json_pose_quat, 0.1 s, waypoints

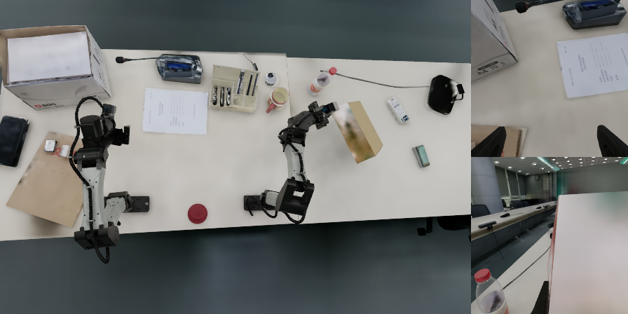R 361 -528 314, 36 -93 6, -93 -36 -3, 5. L 296 312 225, 63 -10 -77, -17 -99 -1, 94. Camera 9 8 1331, 15 -14 -98, -1 -99 14
{"right": {"position": [0.361, -0.528, 0.314], "rotation": [0.403, 0.562, -0.396, 0.605], "gripper": 0.005}, "left": {"position": [0.296, 0.312, 0.225], "rotation": [0.026, 0.938, -0.080, 0.335], "gripper": 0.094}}

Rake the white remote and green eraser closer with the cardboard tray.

{"right": {"position": [0.385, -0.583, 0.308], "rotation": [0.395, 0.561, -0.393, 0.613], "gripper": 0.000}, "left": {"position": [0.297, 0.312, 0.226], "rotation": [0.026, 0.939, -0.082, 0.333]}}
